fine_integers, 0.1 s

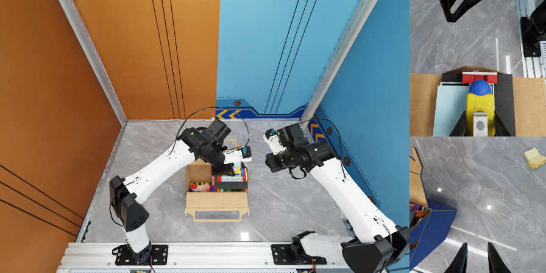R 280 -204 236, 47 16 -87, 34 -94 1, 26. L 232 -46 249, -1 -59 -81, -100 2 0, 28. Camera -135 49 875, 65 1 -76, 0 -100 -1
27959,-20382,23586,-29161,-5142,-7713,2583,23206,-4641,24917,18400,-18739,5974,2771

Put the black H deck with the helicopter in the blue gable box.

27963,-20398,23595,-29165,-5148,-7720,2600,23610,-4873,22251,18705,-18862,5694,2168
